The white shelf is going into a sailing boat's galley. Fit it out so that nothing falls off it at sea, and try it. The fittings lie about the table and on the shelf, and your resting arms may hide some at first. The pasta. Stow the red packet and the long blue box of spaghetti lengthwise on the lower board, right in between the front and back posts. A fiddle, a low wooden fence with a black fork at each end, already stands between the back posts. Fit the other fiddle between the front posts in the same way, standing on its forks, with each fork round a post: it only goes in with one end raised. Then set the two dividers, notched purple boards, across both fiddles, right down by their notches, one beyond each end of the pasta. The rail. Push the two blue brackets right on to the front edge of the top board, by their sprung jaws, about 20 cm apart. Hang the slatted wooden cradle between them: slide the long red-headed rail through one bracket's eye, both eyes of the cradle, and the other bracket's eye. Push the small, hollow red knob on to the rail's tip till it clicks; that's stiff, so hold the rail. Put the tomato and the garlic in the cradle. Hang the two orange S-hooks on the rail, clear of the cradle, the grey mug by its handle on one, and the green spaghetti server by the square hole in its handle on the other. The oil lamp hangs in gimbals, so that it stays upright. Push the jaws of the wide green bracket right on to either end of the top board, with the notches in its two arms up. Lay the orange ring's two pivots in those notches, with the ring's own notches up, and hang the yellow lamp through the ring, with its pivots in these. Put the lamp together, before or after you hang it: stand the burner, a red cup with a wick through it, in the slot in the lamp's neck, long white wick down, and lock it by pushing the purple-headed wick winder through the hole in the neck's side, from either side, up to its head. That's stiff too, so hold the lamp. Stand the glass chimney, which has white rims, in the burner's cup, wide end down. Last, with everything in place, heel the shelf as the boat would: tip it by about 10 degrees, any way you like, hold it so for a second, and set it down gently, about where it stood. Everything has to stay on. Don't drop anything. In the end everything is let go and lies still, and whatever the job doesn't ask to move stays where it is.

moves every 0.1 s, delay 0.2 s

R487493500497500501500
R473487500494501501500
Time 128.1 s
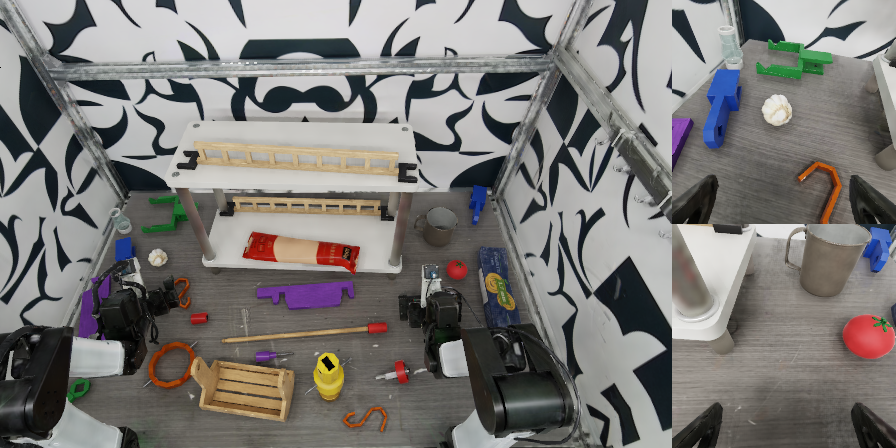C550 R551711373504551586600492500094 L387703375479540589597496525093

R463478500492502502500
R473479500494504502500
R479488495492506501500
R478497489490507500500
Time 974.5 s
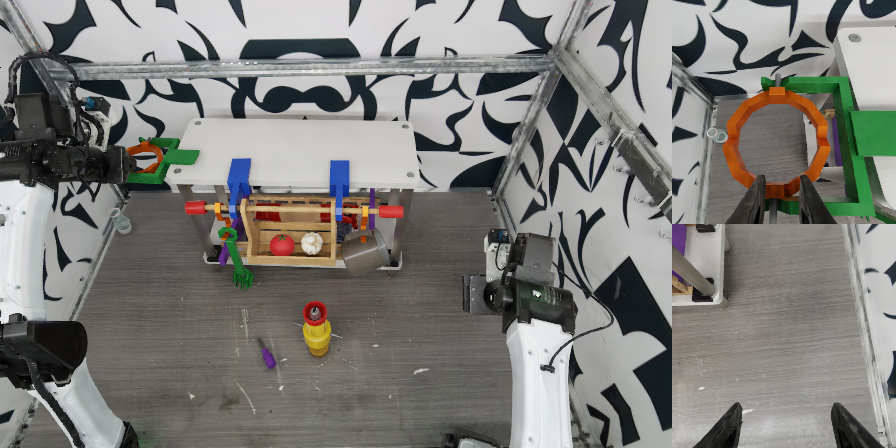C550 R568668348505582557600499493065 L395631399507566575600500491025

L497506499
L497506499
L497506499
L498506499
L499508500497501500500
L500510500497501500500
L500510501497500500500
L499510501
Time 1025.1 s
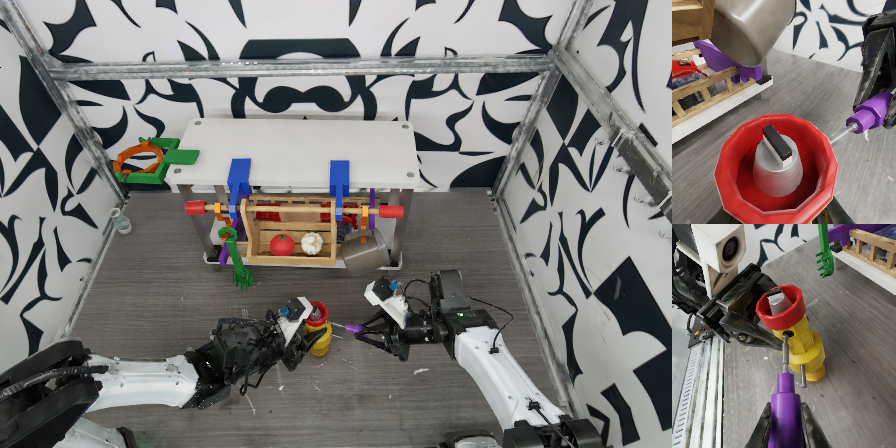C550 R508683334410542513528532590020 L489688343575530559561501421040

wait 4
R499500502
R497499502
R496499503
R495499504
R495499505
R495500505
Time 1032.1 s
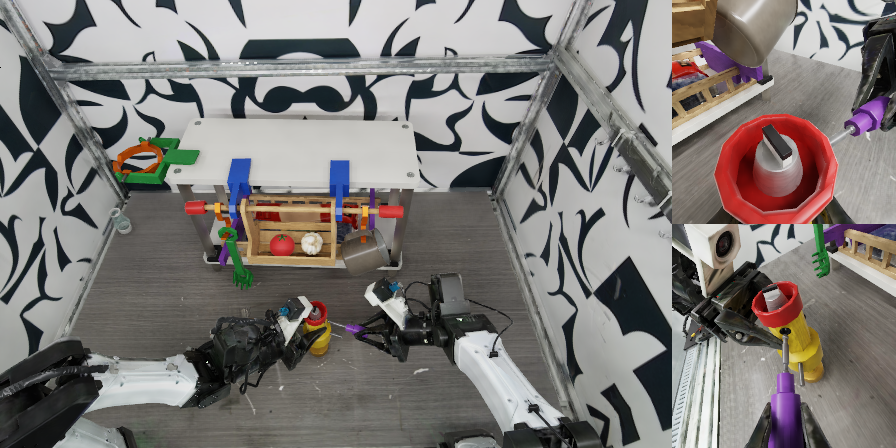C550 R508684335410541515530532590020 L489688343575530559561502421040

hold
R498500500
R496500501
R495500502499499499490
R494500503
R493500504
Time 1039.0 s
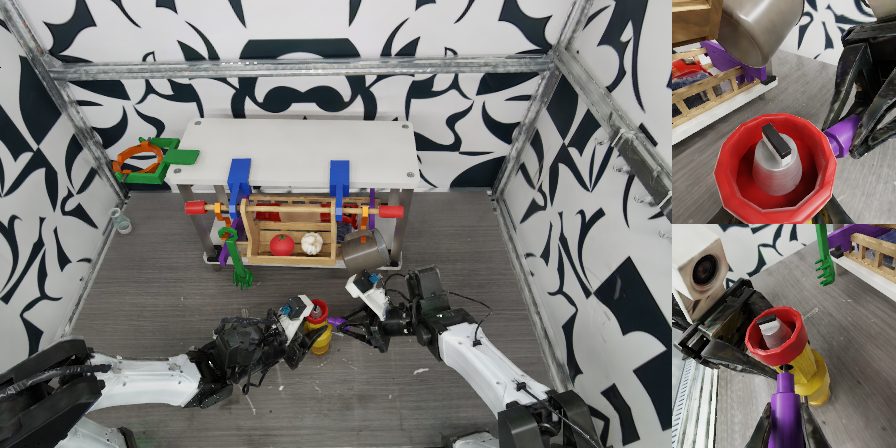C550 R499684339410541513528534590020 L489688344573530561564501423040

R492500502 L507500495
R492500502 L507500495
R492500502 L507500495
R492500502 L507500495
R492500502 L507500495
R492500502 L507500495
R492500502 L507500495
R493500502 L507500495
R493500502 L507500495
R492500502 L507500495
R492500502 L507500495
R492500502 L507500495
R493500502 L507500495
R493500502 L507500495
R492500502 L507500495
R492500502 L507500495
R491500503501498500490 L507500495
R489500504 L507500495
R488500505501497500490 L507500495
R487500505500497500490 L508500494500503500490
R488499504501497500490 L509500493500504500490
R489499502 L510500491500504500490
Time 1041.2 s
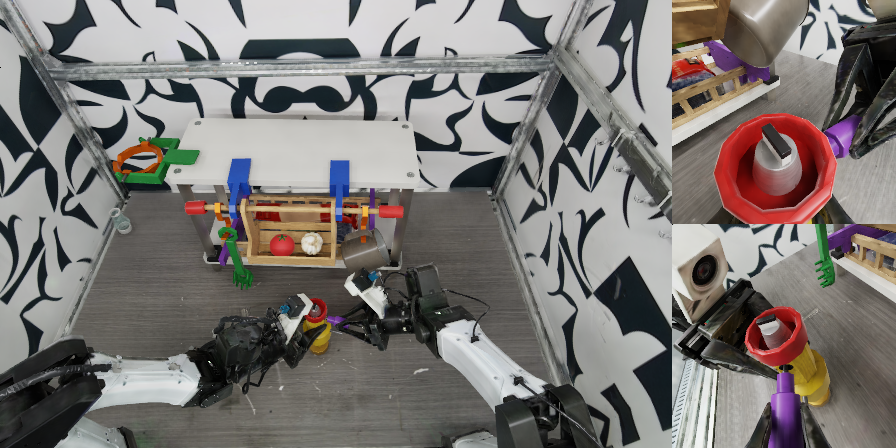C550 R498684340409541512527535590020 L489688345572530562565501424040

R490500501 L511500490500505500490
R490499501 L511500490500505500490
R490499500 L511500490500505500490
R490500500 L511500490500505500490
R490500500 L511500490500505500490
R490500500 L511500490500505500490
R490500500 L511500490500505500490
R490500500 L511500490500505500490
R490500500 L511500490500505500490
R490500500 L511500490500505500490
R490500500 L511500490500505500490
R490500500 L511500490500505500490
R490500500 L511500490500505500490
R490499500 L511500490500505500490
R490500500 L511500490500505500490
R490500500 L511500490500505500490
R490500500 L511500490500505500490
R490500500 L511500490500505500490
R490500500 L511500490500505500490
R488499502 L512500490500505500490
R487499503500497499490 L512500489500505500490
R485499505500497499490 L512500489500505500490
R485499505500497499490 L513500488500506500490
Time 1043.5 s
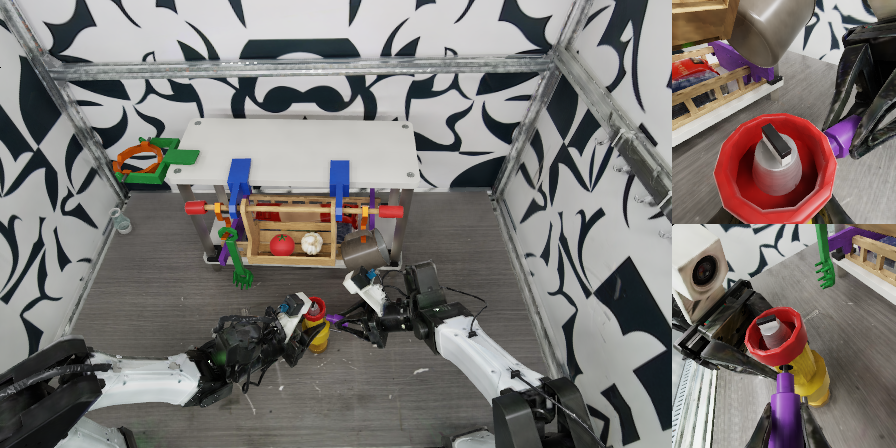C550 R498684341409541511526534590019 L488688345571530564566501425040

R486499503 L514500487500507500490
R487499502 L515500486500508500490
R487499501 L516500485500509500490
R488499500 L516500485500509500490
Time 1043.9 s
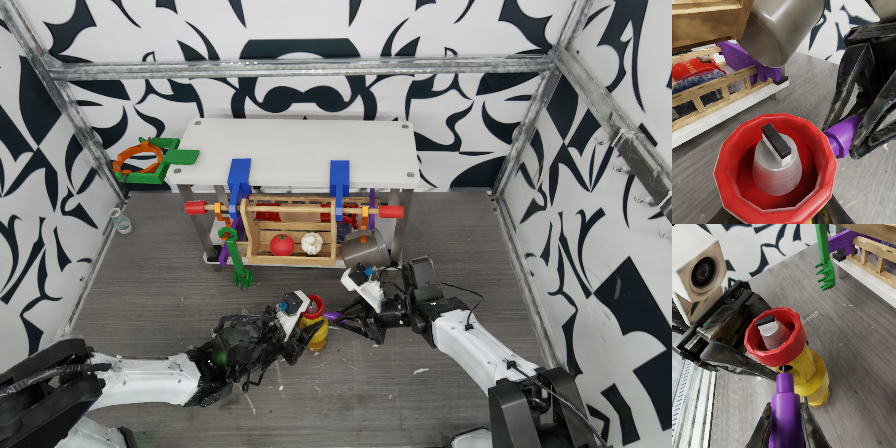C550 R497684342409541510525534591020 L487688346569530566568501427040

R488499500 L516500485500509500490
R488499500 L516500485500509500490
R488500500 L516500485500509500490
R488499500 L517500485500509500490
R488499500 L517500484500509500490
R488499500 L516500485500509500490
R488500500 L516500485500509500490
R488499500 L516500485500509500490
R488499500 L517500484500509500490
R488499500 L517500484500509500490
R488499500 L516500485500509500490
R488499500 L516500485500509500490
R488499500 L516500485500509500490
R488499500 L516500485500509500490
R488499500 L517499484500509500490
R488499500 L516500485500509500490
R488499500 L516500485500509500490
R488499500 L517500484500509500490
R488499500 L517500484500509500490
R488499500 L517500484500509500490
R488499500 L516500485500509500490
R488499500 L517500484500509500490
R488499500 L517500484500509500490
R500500500500500500490 L500500500500500500490
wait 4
L500500500
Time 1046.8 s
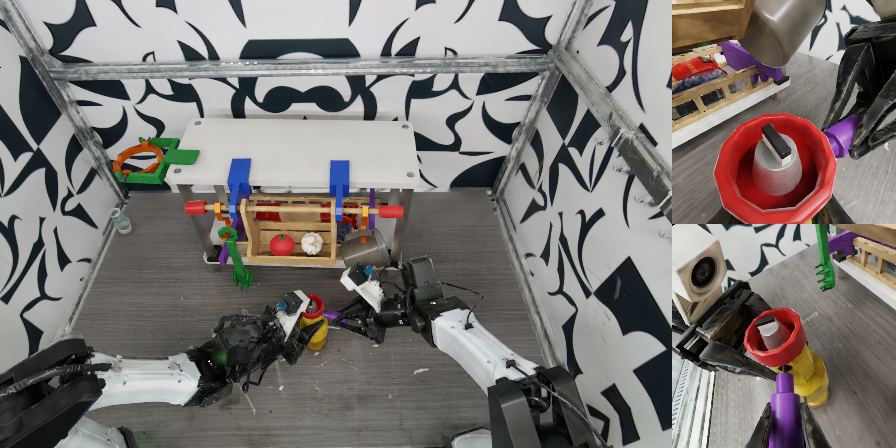C550 R497684342409541510525533591020 L487688347569530566569501427040

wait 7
R500500500
hold
hold
hold
hold
hold
hold
R500500500500499500490
R501500501
R501500501499497499490
R501500501499497499490
R502500501499496499490
R502500501500496500490
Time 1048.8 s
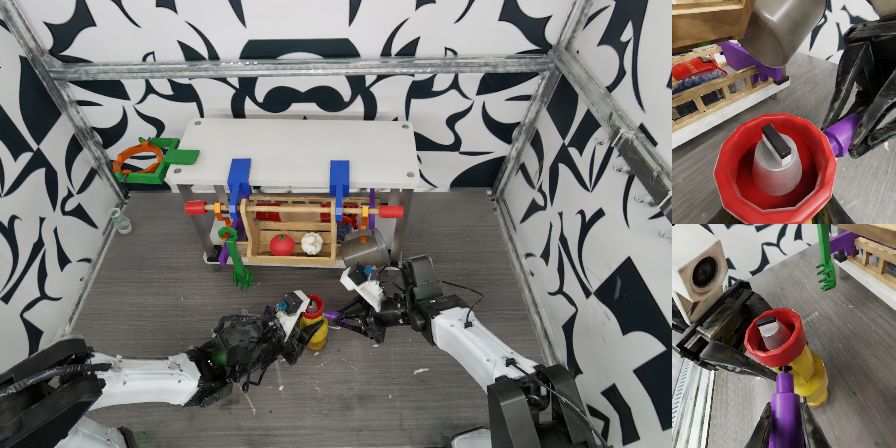C550 R497684342409541508523534591020 L487688347569530566569501427040

R502501501499496500490
R502500501499497500490
R502500500
R503500500
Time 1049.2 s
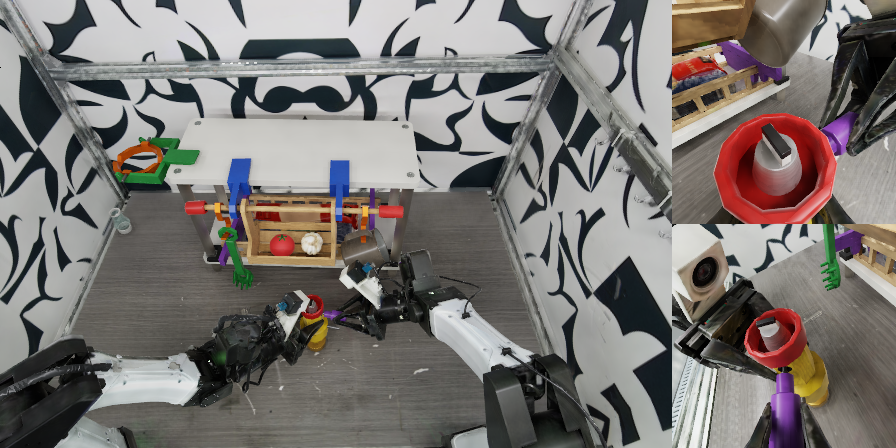C550 R497684343409541504520534592020 L487688347569530566569501427040

R503501500
R502501500
R502500500
R502500500
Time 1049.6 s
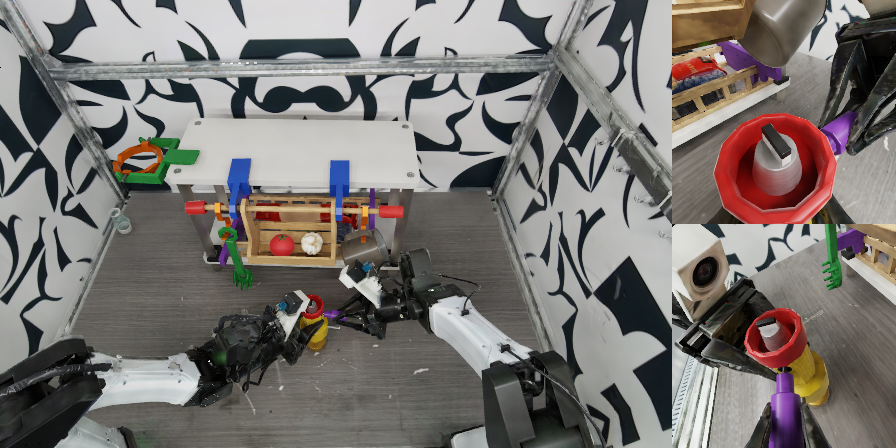C550 R497684343409542504519534592020 L487688347569530565568501427040

R502500500
R502501500
R502500500
R502501500
R502500500
R502501500
R502501500
R502501500
R502500500
R502501500
R502500500
R502500500
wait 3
R498500500 L502500498
R495500501 L504500497500502500490
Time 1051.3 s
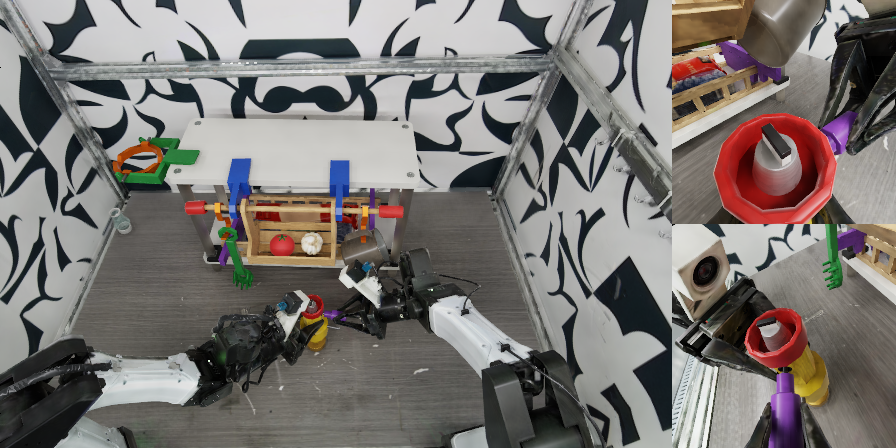C550 R497684343409542504519534592020 L487688347570530565568501427040

R495500501 L504500497
R493500503 L505500495
R490500504500501500490 L507500494500503500490
R490500504 L507500494500504500490
R491500504 L509500492500505500490
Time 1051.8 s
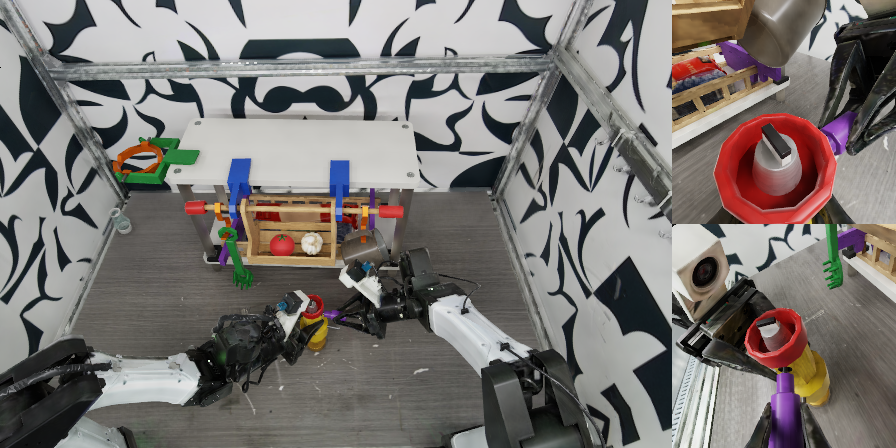C550 R497684343409541503519535592020 L487688347570530565568501427040

R494500504 L510500491500506500490
R494500504503501500490 L510500491500506500490
R495500504503501500490 L510500491500506500490
R495500504503501500490 L510500491500506500490
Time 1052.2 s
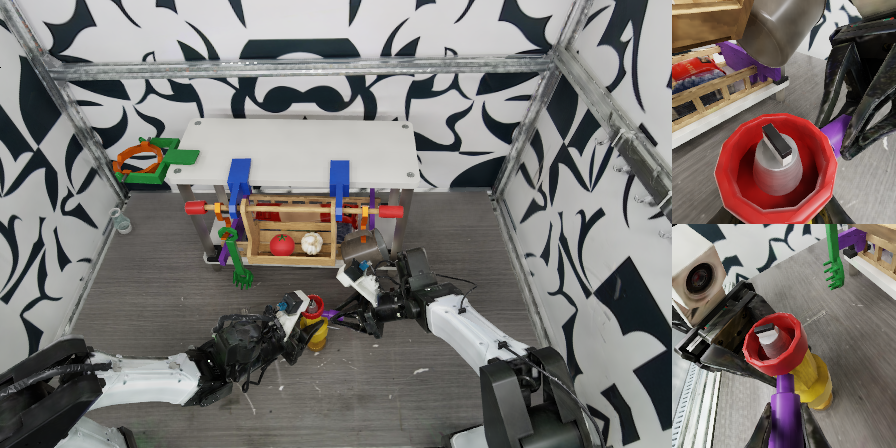C550 R496684343409541503519536591020 L487688346570530565568501427040

R495500504503501500490 L510500491500506500490
R495500504503501500490 L510500491500506500490
R495500504504501500490 L510500491500506500490
R495500504504501500490 L510500491500506500490
